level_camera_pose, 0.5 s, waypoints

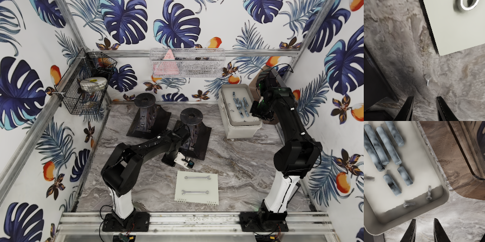R 391 673 577, 12 93 35, 91 4 -41, 23. L -49 840 404, -7 99 9, -42 6 -90, 27. Camera 893, 1 78 63, 100 -1 0
R598668394512593535591504459023 L488710351493599509458506410027

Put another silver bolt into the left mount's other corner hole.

R600672394514595527590500456024 L487711350491600503454498411027
